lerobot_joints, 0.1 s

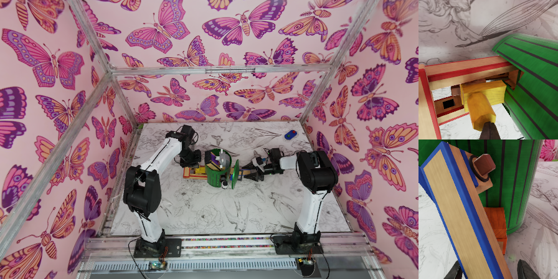R joints 4 120 58 -14 -79 -76, 333 -117 52, -2 98 -18, 100 2 -1, 50. L joints -18 106 89 -65 19 -22, 336 132 121, 0 -36 -93, 4 -93 36, 0. Camera -105 73 888, 62 0 -78, -2 -100 -1
{"right_j1.pos": 4.0, "right_j2.pos": 120.0, "right_j3.pos": 57.7, "right_j4.pos": -13.9, "right_j5.pos": -79.0, "right_j6.pos": -75.8, "right_grip.pos": 53, "left_j1.pos": -18.4, "left_j2.pos": 106.0, "left_j3.pos": 88.6, "left_j4.pos": -65.4, "left_j5.pos": 19.2, "left_j6.pos": -22.1, "left_grip.pos": 0}

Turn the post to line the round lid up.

{"right_j1.pos": 4.0, "right_j2.pos": 119.5, "right_j3.pos": 56.9, "right_j4.pos": -11.5, "right_j5.pos": -79.3, "right_j6.pos": -73.4, "right_grip.pos": 53, "left_j1.pos": -18.1, "left_j2.pos": 106.1, "left_j3.pos": 90.9, "left_j4.pos": -67.9, "left_j5.pos": 19.3, "left_j6.pos": -21.2, "left_grip.pos": 0}
